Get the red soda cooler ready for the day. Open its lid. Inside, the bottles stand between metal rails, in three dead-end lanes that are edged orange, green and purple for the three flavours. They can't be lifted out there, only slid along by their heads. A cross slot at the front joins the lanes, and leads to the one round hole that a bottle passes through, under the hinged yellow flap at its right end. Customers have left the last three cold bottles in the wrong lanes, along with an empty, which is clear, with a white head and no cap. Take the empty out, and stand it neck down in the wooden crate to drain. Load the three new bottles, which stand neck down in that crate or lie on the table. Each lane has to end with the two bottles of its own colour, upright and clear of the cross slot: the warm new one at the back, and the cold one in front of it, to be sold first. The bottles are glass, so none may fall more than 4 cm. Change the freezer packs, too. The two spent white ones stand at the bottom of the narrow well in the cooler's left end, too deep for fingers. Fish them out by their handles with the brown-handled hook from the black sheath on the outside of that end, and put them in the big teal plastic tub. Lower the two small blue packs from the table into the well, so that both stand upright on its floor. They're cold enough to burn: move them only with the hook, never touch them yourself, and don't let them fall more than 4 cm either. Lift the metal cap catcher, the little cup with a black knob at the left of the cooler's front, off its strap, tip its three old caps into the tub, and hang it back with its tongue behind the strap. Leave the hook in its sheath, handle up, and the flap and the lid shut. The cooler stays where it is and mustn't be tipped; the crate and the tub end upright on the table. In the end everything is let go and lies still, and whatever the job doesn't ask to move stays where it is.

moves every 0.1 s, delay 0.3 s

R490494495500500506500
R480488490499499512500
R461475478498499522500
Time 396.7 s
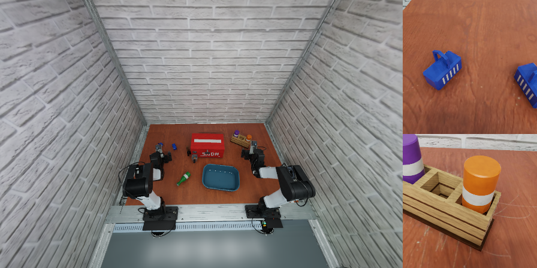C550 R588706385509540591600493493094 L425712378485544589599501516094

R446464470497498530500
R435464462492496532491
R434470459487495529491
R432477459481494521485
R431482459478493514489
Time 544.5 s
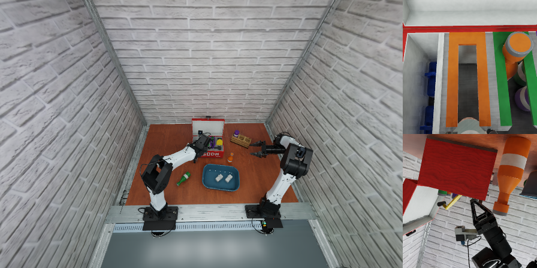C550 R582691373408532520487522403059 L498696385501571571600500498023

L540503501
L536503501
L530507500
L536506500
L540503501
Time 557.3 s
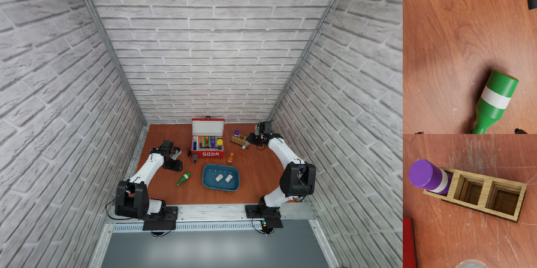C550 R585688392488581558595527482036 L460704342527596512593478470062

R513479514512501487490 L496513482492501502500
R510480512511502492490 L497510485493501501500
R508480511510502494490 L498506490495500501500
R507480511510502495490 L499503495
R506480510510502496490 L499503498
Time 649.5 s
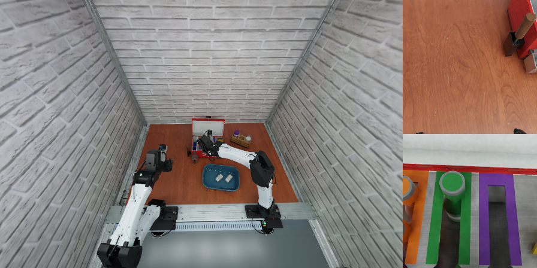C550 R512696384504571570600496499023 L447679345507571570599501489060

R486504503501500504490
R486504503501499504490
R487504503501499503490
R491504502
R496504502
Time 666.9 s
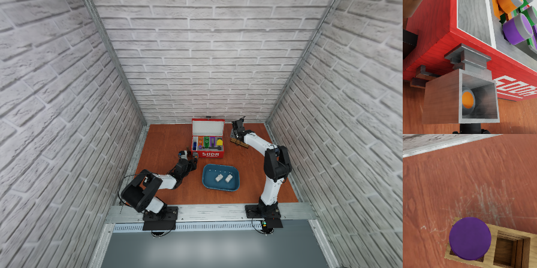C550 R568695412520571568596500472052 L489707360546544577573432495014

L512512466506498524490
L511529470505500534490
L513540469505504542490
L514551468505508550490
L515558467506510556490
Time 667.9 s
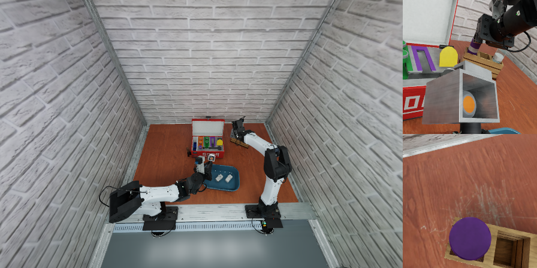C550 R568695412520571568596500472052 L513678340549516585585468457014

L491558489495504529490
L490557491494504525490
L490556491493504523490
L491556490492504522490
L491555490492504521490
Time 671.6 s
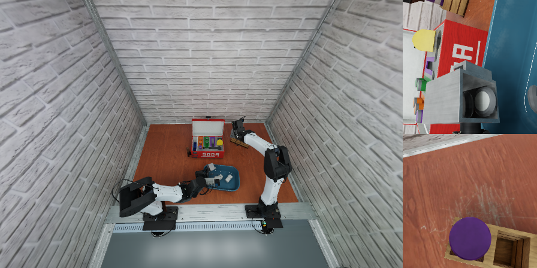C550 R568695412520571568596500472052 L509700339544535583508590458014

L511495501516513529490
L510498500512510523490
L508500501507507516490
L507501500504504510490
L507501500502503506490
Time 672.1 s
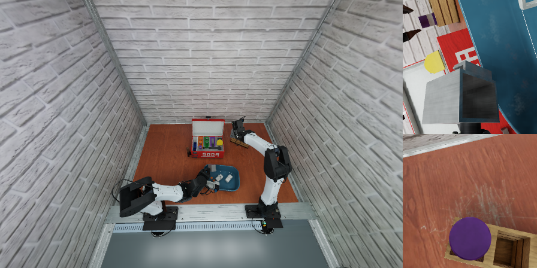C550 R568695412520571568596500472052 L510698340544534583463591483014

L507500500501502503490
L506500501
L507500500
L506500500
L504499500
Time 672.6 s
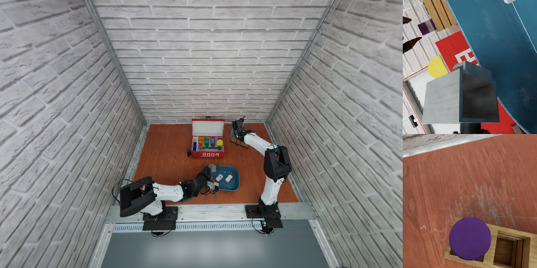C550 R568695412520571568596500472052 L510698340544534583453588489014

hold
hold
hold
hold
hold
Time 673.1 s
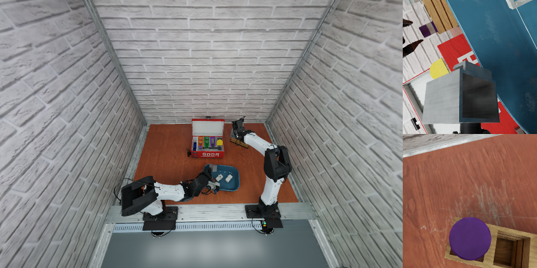C550 R568695412520571568596500472052 L511698340544534583452587489014

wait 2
L499501501496497494490
L497502501493494488490
L496504501487490477490
L494505500482487469490
L494506499478485463490
L493508498476483460490
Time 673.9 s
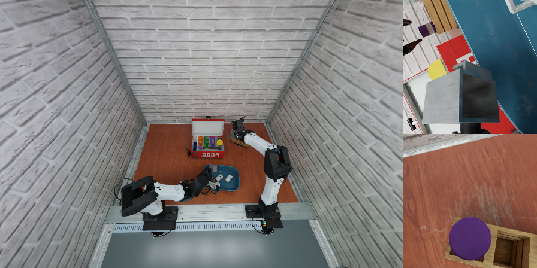C550 R568695412520571568596500472052 L512699340545535582457589486014

L493508496476483459490
L494506495475482458490
L495503495475482457490
L495501495475481456490
L494499495477482459490
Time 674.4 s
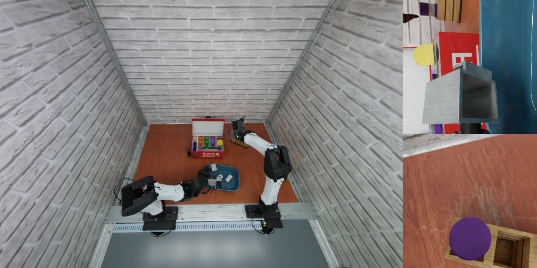C550 R568695412520571568596500472052 L511700340545536582500592460014

L493497495478483461490
L482491504481482462490
L472488513482480463490
L462491521482478463490
L457495527480476463490
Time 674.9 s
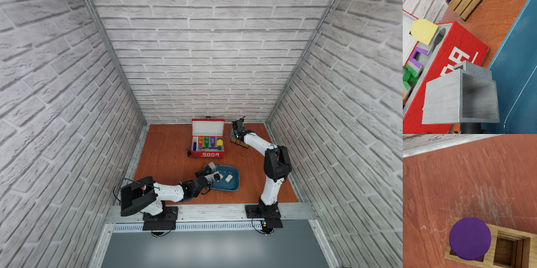C550 R568695412520571568596500472052 L512699339546535582549566444014

L460509522476478464490
L465520517472481465490
L471531512468483466490
L474537508466484466490
L478538507465483467490
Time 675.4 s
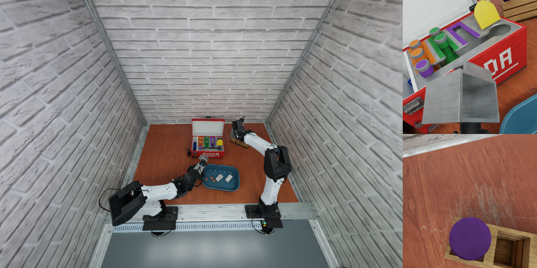C550 R568695412520571568596500472052 L499693349536533587586524455014

L482538506465483467490
L487534507467484471490
L493526509471485474490
L499516513480489480490
L501513515486492486490
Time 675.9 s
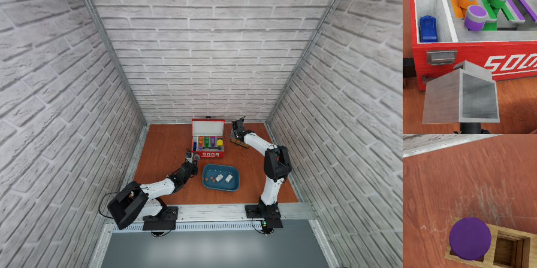C550 R568695412520571568596500472052 L488704355532551580594473479014

L501511509491496492490
L501506503495498495490
L501501500498499497490
hold
hold
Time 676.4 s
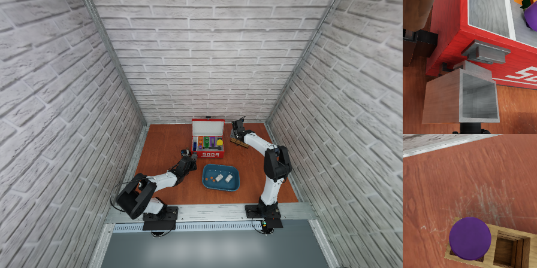C550 R568695412520571568596500472052 L486711360533561572588452499014

hold
hold
hold
hold
L500501505
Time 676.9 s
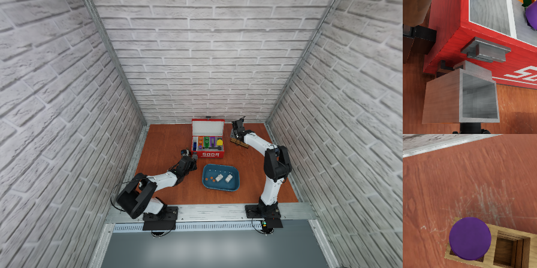C550 R568695412520571568596500472052 L487711360534561571587450500014

L502502510
L503502509
L503500505
L502498502
L502497502
L502500502
L502503502
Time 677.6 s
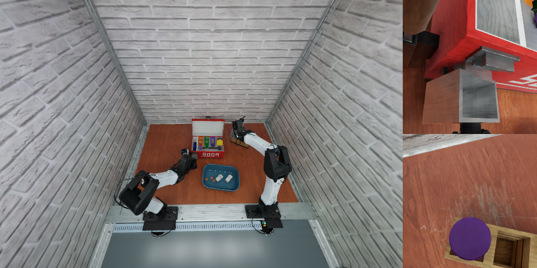C550 R568695412520571568596500472052 L487712362533562571587451502014

L501507502
L501509502
L500506501
L499503501
L499503501
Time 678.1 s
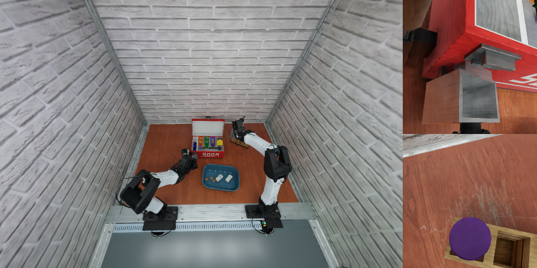C550 R568695412520571568596500472052 L487713362534562570587451502014

L498503501
L498503501
L499502501
L499502501
L499503501
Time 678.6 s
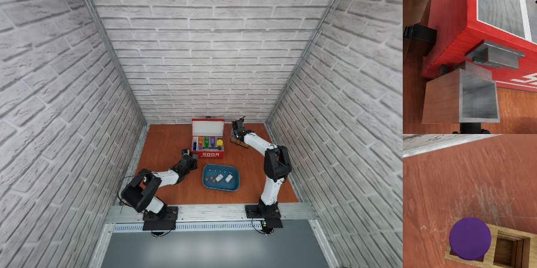C550 R568695412520571568596500472052 L487713362534562570587450501014

L498503501
L498502501
L499502501
L499502501
L499502501
L503501500
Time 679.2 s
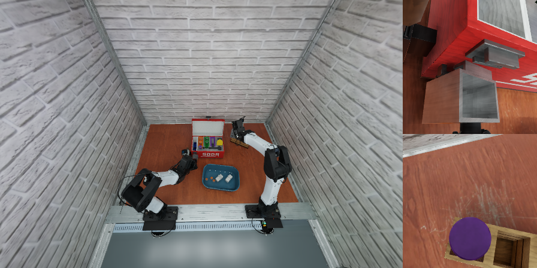C550 R568695412520571568596500472052 L487714362535561571587450501014

L508501499
L507501499
L506500500
L503501501500500495490
L502502501500501490490
L502504501500501486490
L503505500500502484490
L502506499499502484490
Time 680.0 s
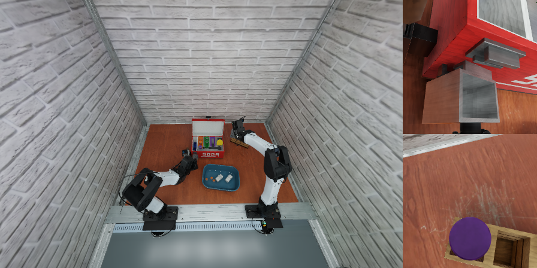C550 R568695412520571568596500472052 L488714362533561572587450502014

L501506499499502484490
L501504498499502489490
L502502498500501493490
L502501498500501497490
L501501499
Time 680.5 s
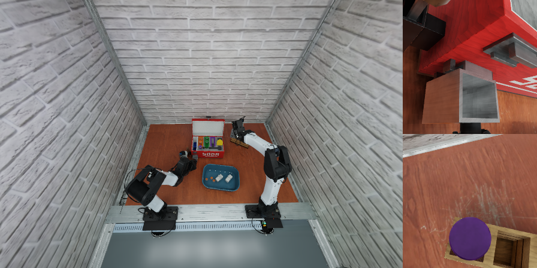C550 R568695412520571568596500472052 L487716363544554572577436502014

L501501499
L501501499
L501501499
L501501499
L501501498
L500501498
L500501499
L501501499
L501501499
hold
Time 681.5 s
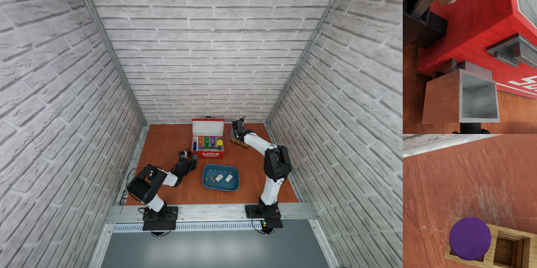C550 R568695412520571568596500472052 L488716363545552572574433501014

hold
hold
L500501499499501499531
L500501499499501500531
L500501498499500500525
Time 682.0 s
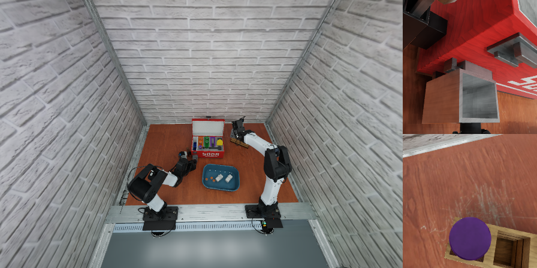C550 R568695412520571568596500472052 L488716363546552572574433501014

L500502498
L499502498
L498502499
L498502499
R501506506 L494495492
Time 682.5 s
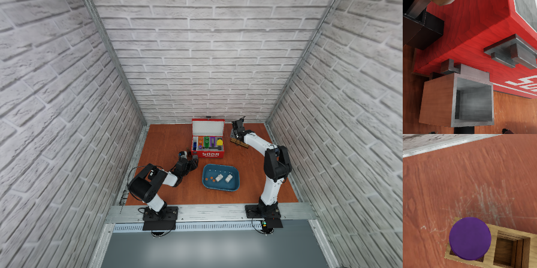C550 R568695412520571568596500472052 L488716363547551572573432500044

R501513512 L490488486
R503520519 L484478478
R504524525 L480475473
R505519525 L482484474498500502500
R506512523503499501500 L484496477495500503500
R502503517503498502500 L488510483493500504500
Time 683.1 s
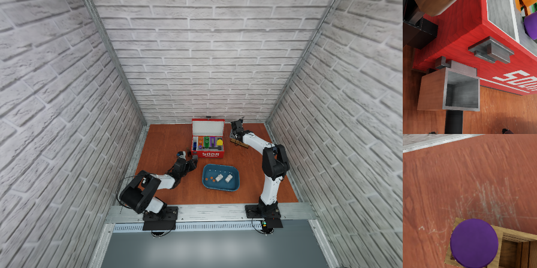C550 R568699414521572566596499472052 L486709359548549573572431499044

R499498513503498502500 L491516487493500505500
R497496510503498502500 L494514491495501504500
R497497508502498501500 L496510494497501502500
R498499506 L497506496
R498500506 L498505496
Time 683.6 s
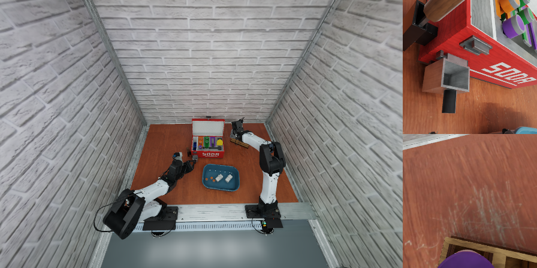C550 R570704419521572566596499470052 L482704354547549573572431500044

R498500505 L499503497
R499500503
R500500502
hold
R500500501501500500460
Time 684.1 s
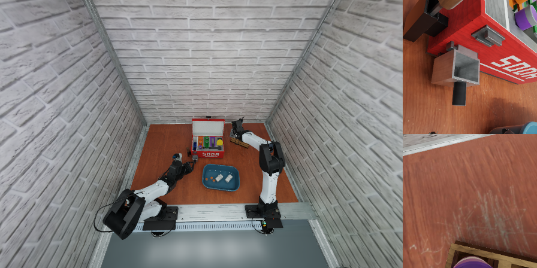C550 R570704420520571567596500472052 L481706352547552572573432502044

R500500500500500500460
R500501499500500500464
R501501499500500500465
R500501499500500500465
hold
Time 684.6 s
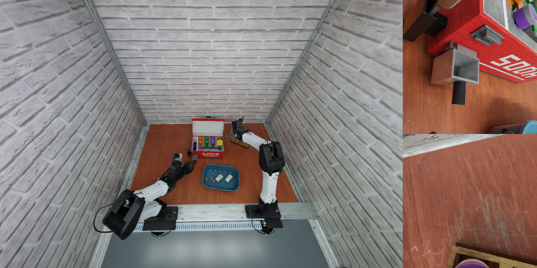C550 R569704421519571568596500472036 L481706352547552572573432501044

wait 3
R501497499
R500493499
R500483499
R500474499
R501455499
R500437499
R501428498502501502490
R502427494502501503490
R504441485500503511490
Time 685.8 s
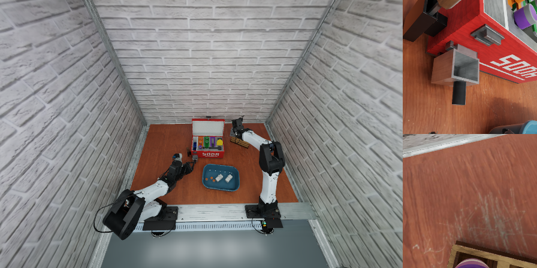C550 R569700421519572566596499473036 L481706352547552572573432501044

R503455479498504519490
R503469470495507530490
R502475467493509539490
R498479462490512544490
R494483458488513547490
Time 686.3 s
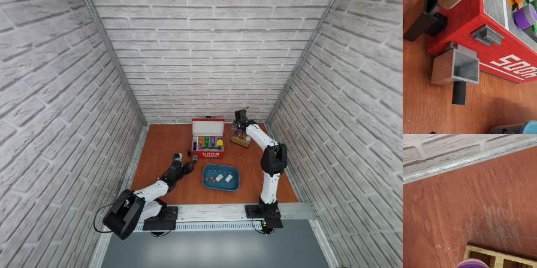C550 R569684421513574566595509471036 L481706352547552572573432501044

R491493453483513546490
R489499450479513546490
R488502450477514545490 L509491501501501499500
R488502450475515544490 L519482500502503498500
R488500450474515543490 L538466504503505494500
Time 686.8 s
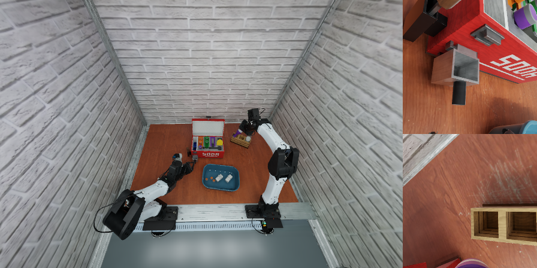C550 R573683409482584552572547449036 L481706352547552572573432501044

R487499452473514543490 L555450508504507491500
R485499453472513543490 L568446515502504489500
R484498454472511544490 L573454518497502489500
R482500457473509545490 L576469519492497487508
R481502460473507547490 L577477520489494485508
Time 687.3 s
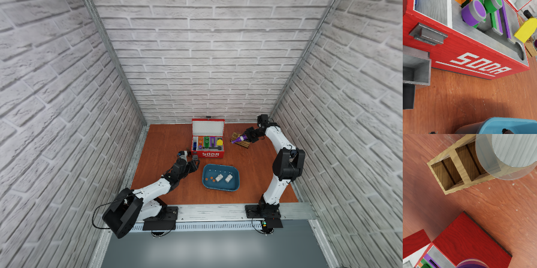C550 R574690396454582533537552423036 L494695353556545570569428491044

R480504467476504546490 L577483523487490482505
R480505472479503545490 L577483526488488480500
R482500478484502538490 L567486528489486480500
R484492481488501531490 L557490529491485481500
R487485488493501522490 L538496526493488486500
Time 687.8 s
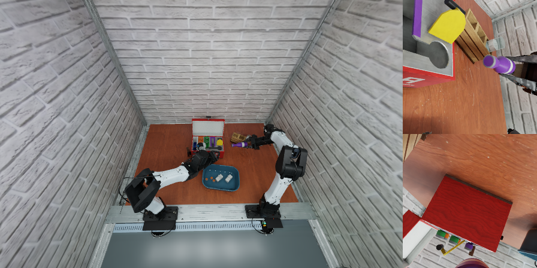C550 R574696385423561520505536407036 L526684361564540566555417496052

R489483490495500516490 L524501524496491490500
R491485490495500512490 L512502516497494494500
R492487490495500510490 L507500510499496497500
R492489490494500509490 L506498506499497498500
R492489491494501509490 L505497505
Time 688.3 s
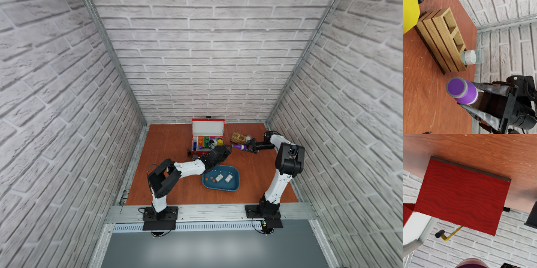C550 R572698382411543517496528404036 L544682370562534570540409509052

R493491491494501508490 L505498504
R496493493495501506490 L505501504
R498494495496500503490 L504502503
R499496497 L502504502
R499498499 L500504500
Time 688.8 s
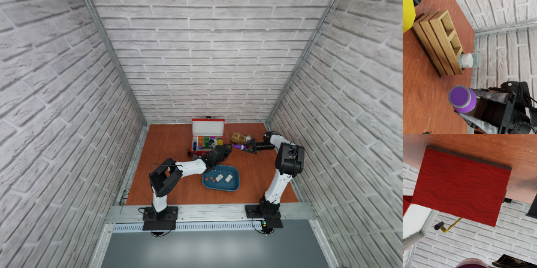C550 R570697381409538516494525403036 L545681372561533572537408510052

R500498501 L500502500
R501499502
R501499502
R501499502
R501499502
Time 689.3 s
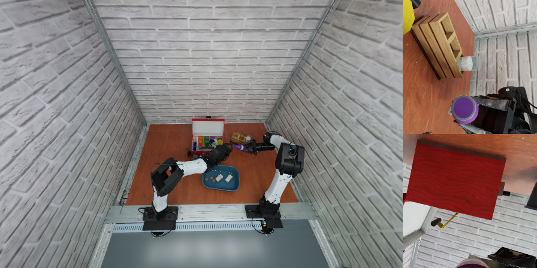C550 R570696379408536515493521402036 L546682373560533573537408511052

R501499502
hold
hold
hold
hold
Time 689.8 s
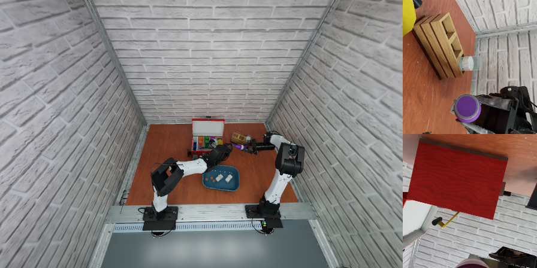C550 R570695380408536515493522403036 L546682373560534572537408512052

L507501505501500499500
L513503510
L518505516
L518506518
L515506517
L512508514
L506505509
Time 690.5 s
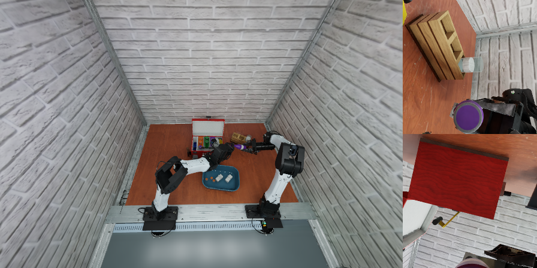C550 R570695380408536515493522403036 L550684376560534572538408512052

L502501506
L500496503501501497500
L501493502502501497500
L501494502502501497500
L500494502
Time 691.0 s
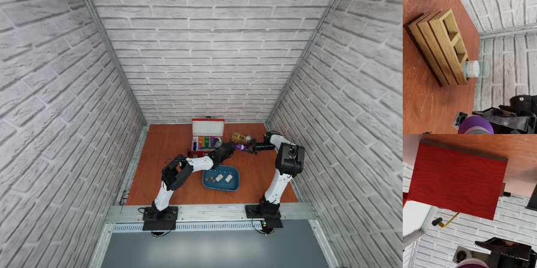C550 R570695380408537515493522403036 L554688379560535572538408512052

L500496501
L499498501
hold
hold
L499502499
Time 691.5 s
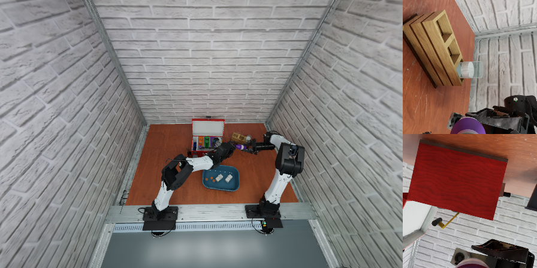C550 R570695380408537515493522403036 L554686380561532573536407511052

L499503499
L499503499
L499503499
L499503499
L499503499
L499502499
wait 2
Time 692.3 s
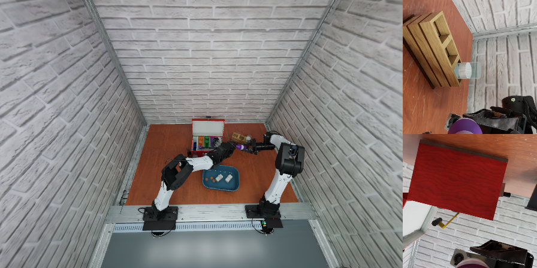C550 R570695380408537515493522403036 L554686380561531573535407510052

L500500499500500500460
L500500499500500500460
L500500499500500500466
L500499500500500500479
L500499500500500500479
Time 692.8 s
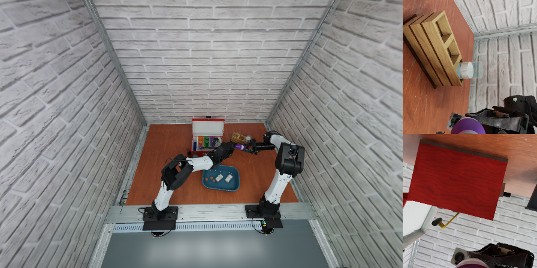C550 R570695380408537515493522403036 L553687380561532573536407511029

L500499500500500500479
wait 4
R500500500500500500525
R500500500500500500525
R500500500500500500522
L501496500
L501495500
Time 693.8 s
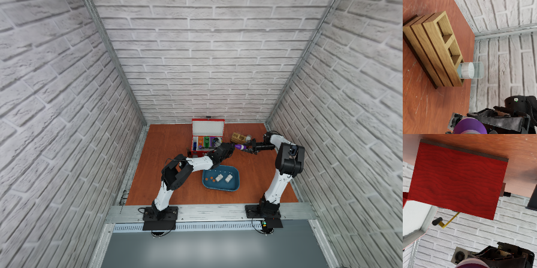C550 R570695380408537515493522403048 L553687380561533573537408511023

L501495500
R508498498 L501495501
R515495496 L501495501
R524491494 L501495501
R530492490497500501500 L501495501
R525498488495499501500 L503496499502501504490
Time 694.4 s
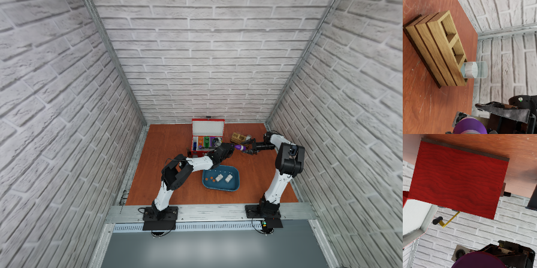C550 R570694380408537515494524403059 L553688380560534572538408511023

R516502486493498501500 L505498497504503510490
R506505487493497501500 L506500496507506521490
R499506489493497501500 L507501496510508531490
R498508492494498501500 L508502494512510538490
R498509493494499501500 L506508493512512543490
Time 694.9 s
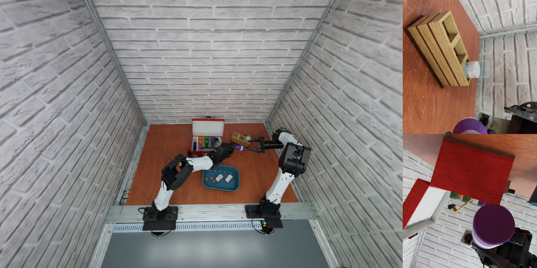C550 R582689380409537519491528404059 L553688380560535572542410510023

R499509494494499501500 L503519492511513546490
R499509494494499501500 L500528493510514549490
R499509495494499501500 L497533492509516550490
R499507496495499501500 L496531491509517550490
R499504497 L494527491508518548490
